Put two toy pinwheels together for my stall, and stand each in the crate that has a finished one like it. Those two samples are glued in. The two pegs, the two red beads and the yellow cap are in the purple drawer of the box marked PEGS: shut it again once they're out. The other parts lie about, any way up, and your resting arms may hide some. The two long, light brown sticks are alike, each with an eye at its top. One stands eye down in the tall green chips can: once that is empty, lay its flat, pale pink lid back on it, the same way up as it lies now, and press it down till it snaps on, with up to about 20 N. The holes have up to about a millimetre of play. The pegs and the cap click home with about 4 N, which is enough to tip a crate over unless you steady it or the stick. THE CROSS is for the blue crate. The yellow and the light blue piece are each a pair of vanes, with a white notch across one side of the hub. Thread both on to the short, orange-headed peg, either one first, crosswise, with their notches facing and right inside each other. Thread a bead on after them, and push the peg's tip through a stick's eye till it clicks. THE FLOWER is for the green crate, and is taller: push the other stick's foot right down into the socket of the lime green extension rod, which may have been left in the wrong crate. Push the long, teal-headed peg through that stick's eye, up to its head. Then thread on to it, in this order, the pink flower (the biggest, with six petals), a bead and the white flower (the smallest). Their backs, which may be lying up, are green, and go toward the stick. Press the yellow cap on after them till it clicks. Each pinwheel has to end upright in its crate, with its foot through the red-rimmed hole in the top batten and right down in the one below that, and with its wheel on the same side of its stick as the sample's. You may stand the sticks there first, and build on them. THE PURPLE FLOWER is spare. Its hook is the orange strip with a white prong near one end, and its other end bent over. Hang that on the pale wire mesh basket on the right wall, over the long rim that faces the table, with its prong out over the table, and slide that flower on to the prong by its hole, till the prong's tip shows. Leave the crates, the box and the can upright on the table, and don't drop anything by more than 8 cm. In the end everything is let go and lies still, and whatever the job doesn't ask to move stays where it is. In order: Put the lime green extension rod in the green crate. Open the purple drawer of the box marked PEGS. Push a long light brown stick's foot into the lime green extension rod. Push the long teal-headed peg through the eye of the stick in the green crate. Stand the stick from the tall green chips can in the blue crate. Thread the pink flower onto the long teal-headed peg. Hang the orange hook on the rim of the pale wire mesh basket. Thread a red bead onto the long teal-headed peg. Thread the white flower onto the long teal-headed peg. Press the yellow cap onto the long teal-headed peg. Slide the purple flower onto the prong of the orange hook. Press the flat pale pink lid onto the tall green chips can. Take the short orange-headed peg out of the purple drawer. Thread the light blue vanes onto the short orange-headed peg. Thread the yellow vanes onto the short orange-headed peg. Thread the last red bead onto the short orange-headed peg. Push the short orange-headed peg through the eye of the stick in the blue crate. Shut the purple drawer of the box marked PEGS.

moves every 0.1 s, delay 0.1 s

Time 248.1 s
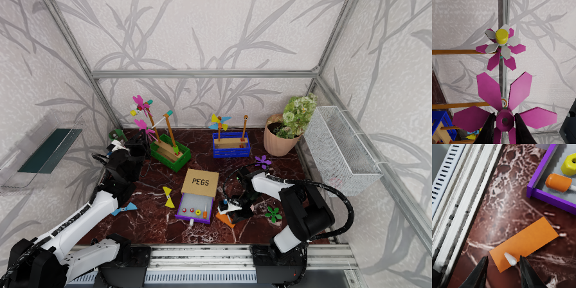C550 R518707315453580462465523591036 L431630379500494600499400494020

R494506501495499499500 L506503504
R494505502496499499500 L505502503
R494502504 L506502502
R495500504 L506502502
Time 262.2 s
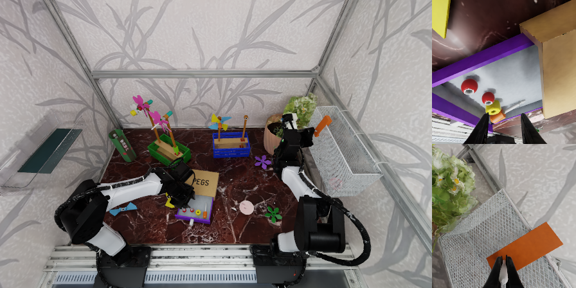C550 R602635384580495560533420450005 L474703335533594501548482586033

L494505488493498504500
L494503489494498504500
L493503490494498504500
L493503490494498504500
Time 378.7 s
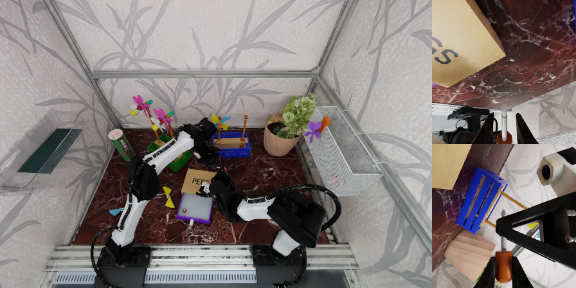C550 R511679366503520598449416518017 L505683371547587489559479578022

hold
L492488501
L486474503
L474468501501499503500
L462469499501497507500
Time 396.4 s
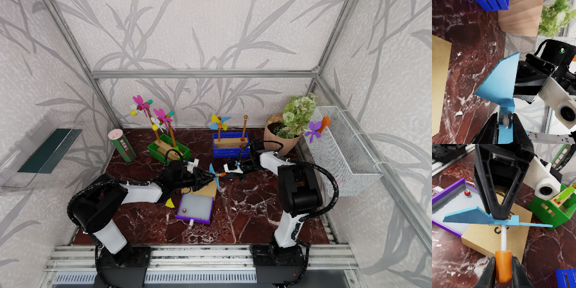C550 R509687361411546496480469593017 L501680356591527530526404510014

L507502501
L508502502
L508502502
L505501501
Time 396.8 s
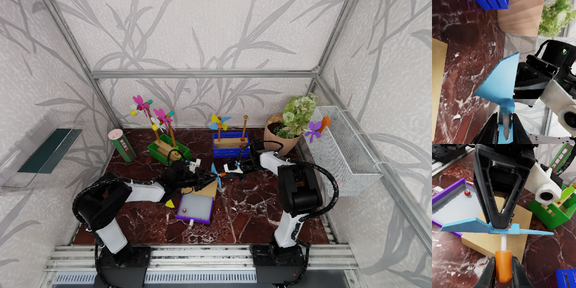C550 R509687361411546496480469593017 L503681357591527530525404510014

L502500500
hold
hold
L505501501
L509503502
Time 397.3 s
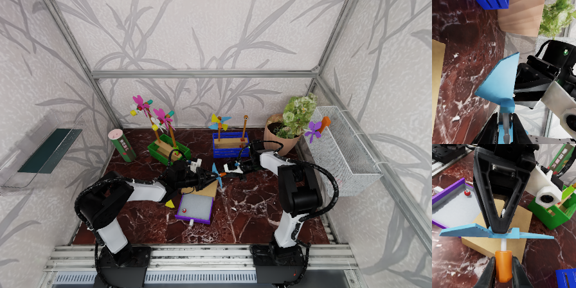C550 R509687361411546496480469593017 L503681357591527530525404510014

L509503502500500499514
L505501501500500499514
L501500500500500500512
hold
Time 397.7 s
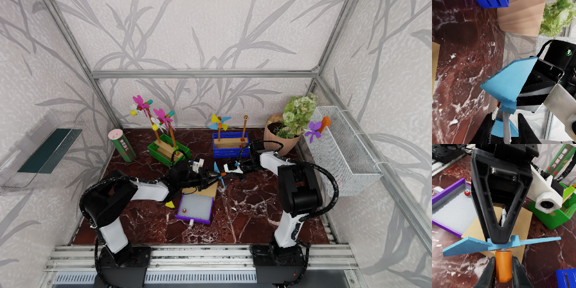C550 R509687361411546496480469593017 L506682357592527530525404509026

hold
hold
L486497496
L473492492
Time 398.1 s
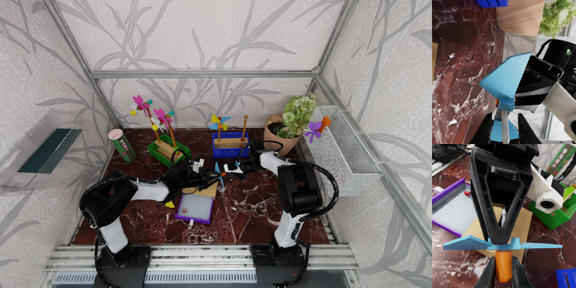C550 R509687361411546496480469593017 L506682357592526530525404509026

L461489486
L453486486499499502500
L465491489
L471504493494499509500
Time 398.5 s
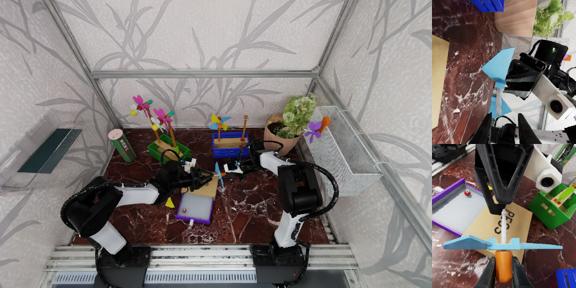C550 R509687361411546496480469593017 L495675355591524532523403508026

L473518498488498515500
L470526501483496521500
L471523503482495523500
L472521498482495524506
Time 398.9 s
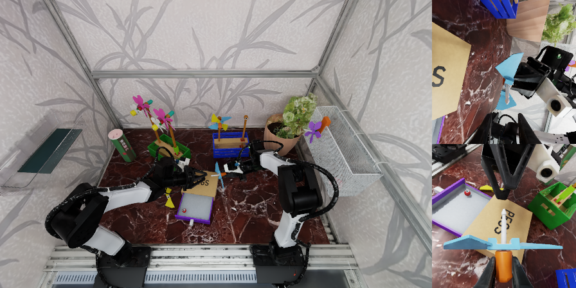C550 R509687361411546496480469593017 L489678356586540531535408519026

L470524494481495525506
L465526488480495527508
L462524485479496527505
L458521479479497528507
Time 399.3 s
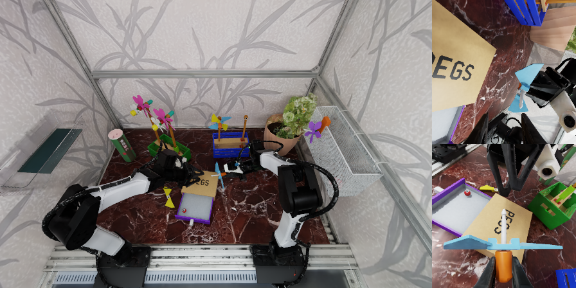C550 R509687361411546496480469593017 L484681356575561527552422534036

L455520475479498528500
L451521469478499529506
L448521464477500529500
L445524461476501528507
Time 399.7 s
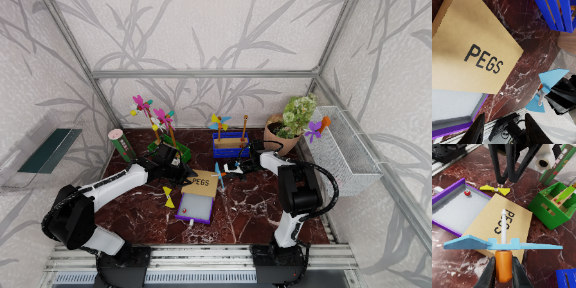C550 R509687361411546496480469593017 L475682353559579517567440545044

L443526460476502527505
L452525464479502522500
L455530469481503518500
L458534474484504514500
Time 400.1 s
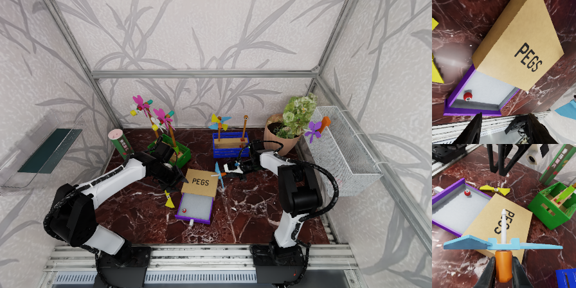C550 R509687361411546496480469593017 L463687346543590503577461551048

L456539478484504513500
L464534478486504511500
L466526490485504511505
L467518503486504511505
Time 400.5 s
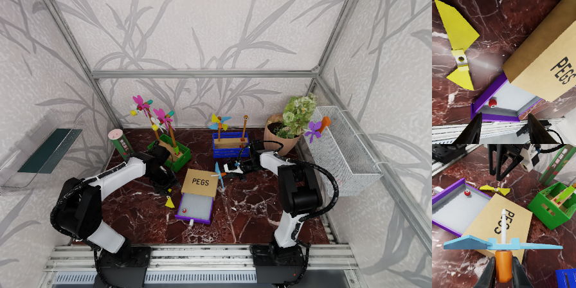C550 R509687361411546496480469593017 L455696346536593495580471552050

L465515512485504511500
L470510507487504510500
L475512497488504509500
L479514490488504507500
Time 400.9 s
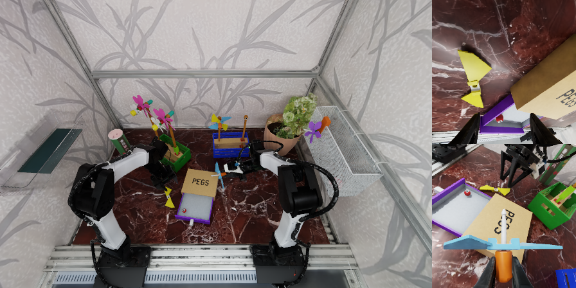C550 R509687361411546496480469593017 L449700355530595489583480552053

L480515490489503507500
L481515491489502506500
L483511491490501505500
L485509490491501505500
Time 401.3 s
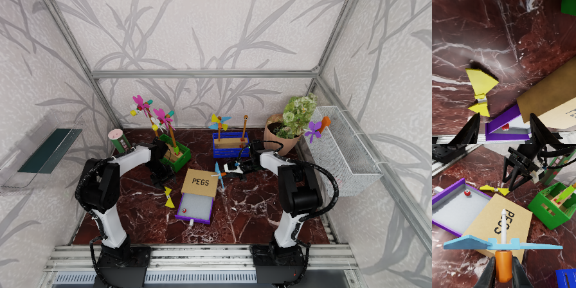C550 R509687361411546496480469593017 L446704357527595485585484551053

L486508489491501505500
L486508488491501505500
L486508489491500505500
L486508488491500504500
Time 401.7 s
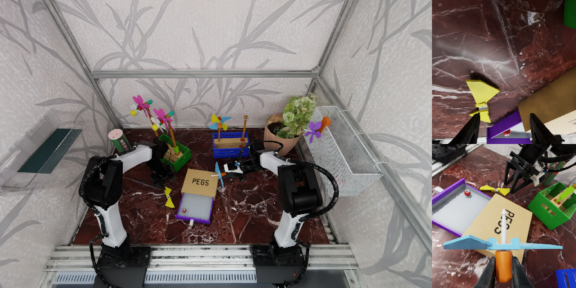C550 R509687361411546496480469593017 L446706359526595484585485550053

L487505487491500504500
L488503486491500504500
L489502485492500504500
L489502484492500504500
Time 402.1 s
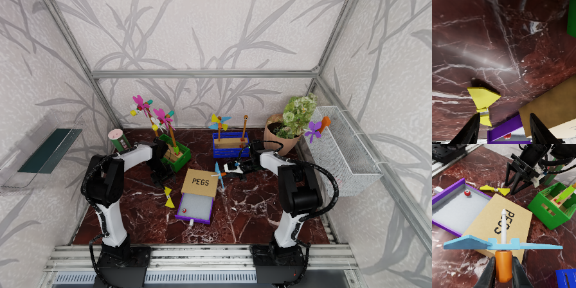C550 R509687361411546496480469593017 L445707360526595484585486550053

L489502483491499504500
L489502482491499503500
L491502483492500503500
L493502486493500502500
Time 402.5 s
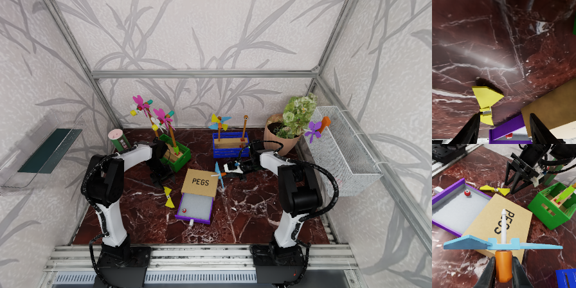C550 R509687361411546496480469593017 L443707359524595481585488551053

L496502489495500502500
L498502492496500501500
L499501495
L499501497
